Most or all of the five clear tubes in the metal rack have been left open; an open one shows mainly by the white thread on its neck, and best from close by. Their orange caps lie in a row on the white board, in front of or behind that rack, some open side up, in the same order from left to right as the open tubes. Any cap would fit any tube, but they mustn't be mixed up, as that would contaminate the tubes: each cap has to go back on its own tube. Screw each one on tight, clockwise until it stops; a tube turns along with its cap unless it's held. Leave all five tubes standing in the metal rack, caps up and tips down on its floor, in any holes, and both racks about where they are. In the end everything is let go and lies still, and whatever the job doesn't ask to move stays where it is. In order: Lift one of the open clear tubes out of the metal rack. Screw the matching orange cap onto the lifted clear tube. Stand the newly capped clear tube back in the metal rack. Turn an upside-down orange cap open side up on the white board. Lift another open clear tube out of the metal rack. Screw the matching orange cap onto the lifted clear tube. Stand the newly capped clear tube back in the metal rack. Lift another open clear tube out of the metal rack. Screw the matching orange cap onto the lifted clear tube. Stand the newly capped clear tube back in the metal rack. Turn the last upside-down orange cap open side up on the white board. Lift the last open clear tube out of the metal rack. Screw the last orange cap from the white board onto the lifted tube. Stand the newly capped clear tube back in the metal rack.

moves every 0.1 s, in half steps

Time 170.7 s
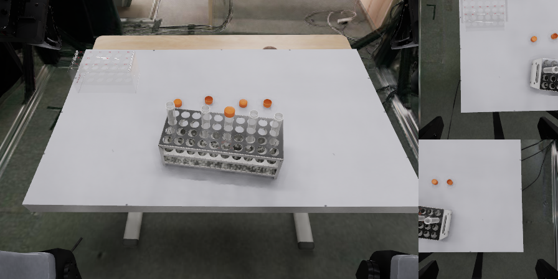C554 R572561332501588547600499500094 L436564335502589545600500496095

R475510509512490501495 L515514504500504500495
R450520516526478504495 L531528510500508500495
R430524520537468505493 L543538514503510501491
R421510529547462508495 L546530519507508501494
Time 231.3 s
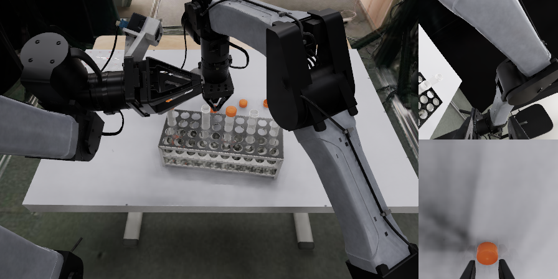C554 R502636371501600499486501599026 L497577330600496506499413451037

R500500500500500500511
R500500500500500500506
hold
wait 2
R500472500501500502500 L501514508505490506500
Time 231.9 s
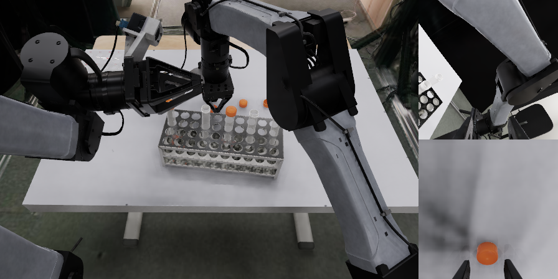C554 R502636371501600499486501599034 L497578330600496506500413451037

R502444499502502504500 L503528516508478514500
R505420496508506518500 L503534521511470524500
R509404491516510532500 L503538523510468533500
R511396486524514544500 L504546524506470539500
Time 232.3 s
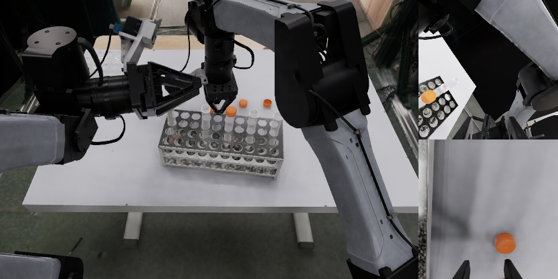C554 R505631365498600496487504599034 L497581332598505520515416448037

R504380505535516554500 L506544524504474544500
R496382519542518560500 L504542518503478547500
R491396519542516560500 L502536514504480549500
R491408510540514561500 L501530513505484550500
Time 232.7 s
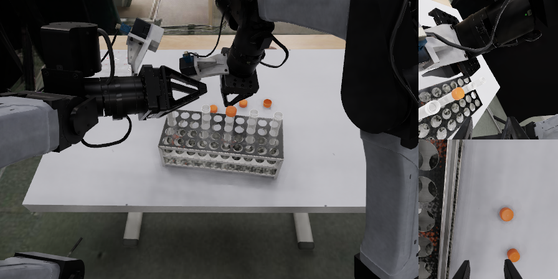C554 R508620362479598508495491599034 L497587336592523531536421451037

R491408509540514561500 L499528512505486550500
R492404506542514560500 L499524512507488550500
R492396506545514561500 L498522510508490551500
R493396503546512560505 L498518510508492551500
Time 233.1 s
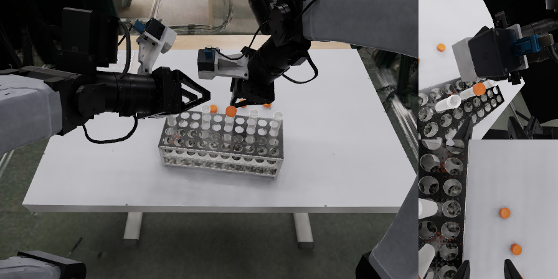C554 R511612356457587523508478597035 L498593337581547536559434454037

R494396501546512560505 L497514512508494551500
R495398498546512560500 L495516513508496551500
R497398493545510561500 L494522511506498552500
R500396489546510560500 L494522511506500552500
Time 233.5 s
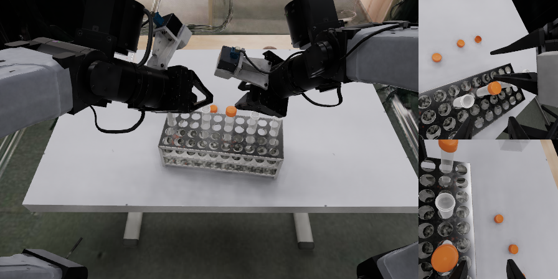C554 R514606350441571538522469592039 L498596339566564538574452453037

R501394487546508560500 L494518511508500551500
R501396478546506560500 L495516513509502551500
R501396473546504560500 L497514512509504551500
R501400469546502558500 L497512512508506547500
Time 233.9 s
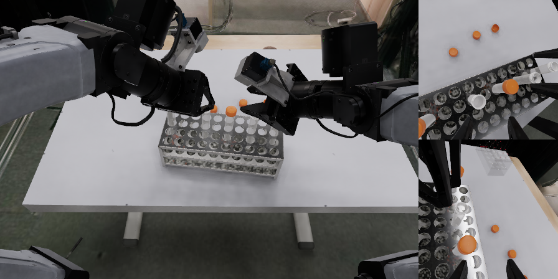C554 R516600343429550550536464586039 L498600340550578539582472451037

R500402471543502553500 L497508512508506542500
R500408476540500546500 L496504511507506536500
R500414480537498538506 L497500508509506529500
R501422482532498534506 L499496507508506523500
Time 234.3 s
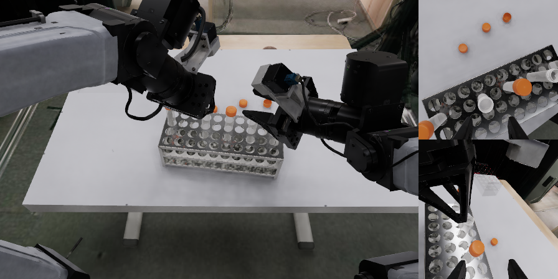C554 R516595338423531556545464582043 L497603341537585538584487448037

R501428482530498528500 L501494508506506519500
R502434484528498525500 L506492508506504515500
R504438485527498521500 L508490508506504513500
R504442485526498519500 L507490506505504511500
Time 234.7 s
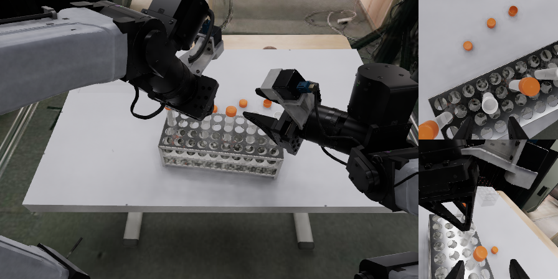C554 R517593335421521557548464580045 L497604341531587538584494446037

R505444482523498518500 L508490508505504511500
R504446485523498516500 L510490507507504510500
R504448489522500514500 L509488505505504506500
R504454494520500511500 L508486503504504505500
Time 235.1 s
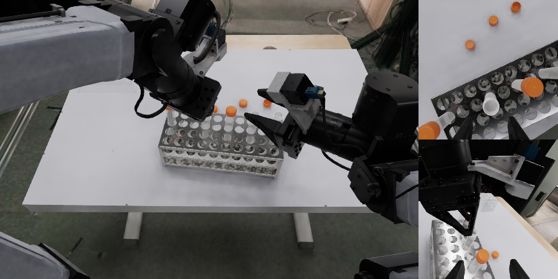C554 R517591333419515557550465579045 L497605342527588539584498445037

R503458497518500507500 L509484505
R504458498518500507500 L509486505
R504460498518500505500 L509490505
R504460498518500505500 L505494502
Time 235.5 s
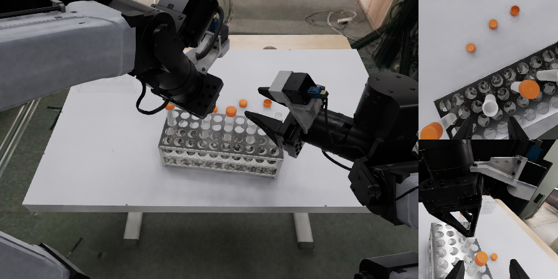C554 R517590333419513558550464579045 L497603342527588540583500444037

R504466498515500504500 L503498501
R502478499511500504500
R502490499
hold
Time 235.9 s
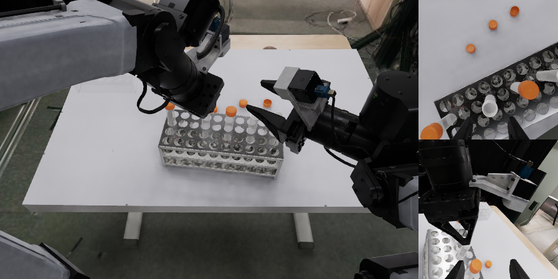C554 R517586333419508558551460576045 L498603342527588540583500444037

hold
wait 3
L507510510501500497500
L513520518503500497500
L514534522
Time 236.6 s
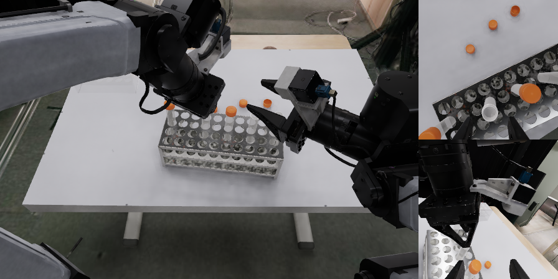C554 R517585333419507558551460576045 L498605344527588540583500444037

L513540518
L506548508
L503554501
L500552500
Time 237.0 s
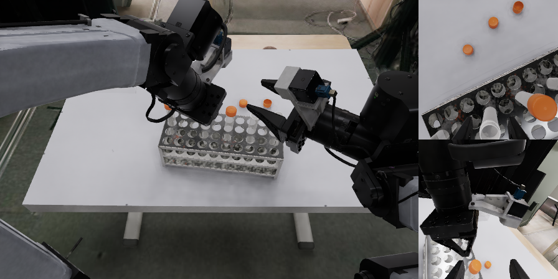C554 R517585333419507558551460576045 L499612344527588540583500444037

L502546499499500498500
L503530501
L503516503
L502512499
